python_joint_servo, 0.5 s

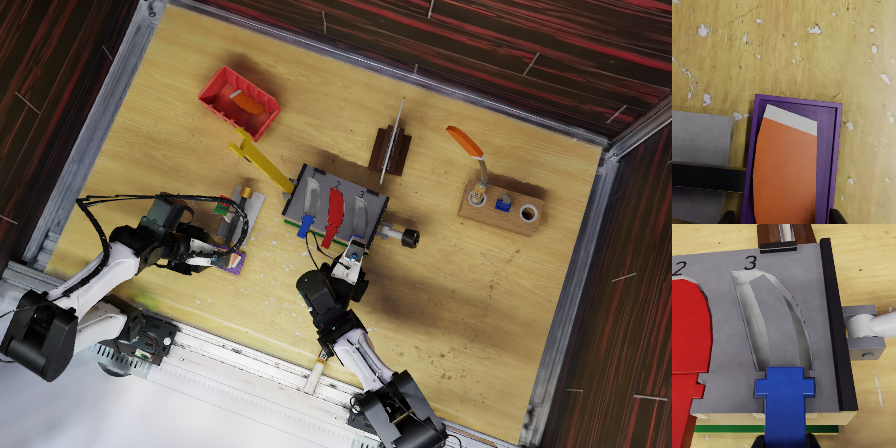R joints 52 89 34 10 41 40, 298 -96 83, 84 3 -54, -4 -99 -11, 18. L joints -10 70 28 -29 27 73, 206 191 46, 19 -49 -85, -98 -9 -17, 43. Camera 69 -144 1469, 20 7 -98, 33 -94 0
right.servo_j([0.904, 1.562, 0.594, 0.178, 0.708, 0.701])
right.gripper.move(0.018)
left.servo_j([-0.182, 1.229, 0.486, -0.508, 0.468, 1.279])
left.gripper.move(0.043)

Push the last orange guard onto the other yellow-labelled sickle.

right.servo_j([0.900, 1.602, 0.716, -0.056, 0.711, 0.727])
right.gripper.move(0.000)
left.servo_j([-0.210, 1.278, 0.451, -0.406, 0.461, 1.254])
left.gripper.move(0.044)
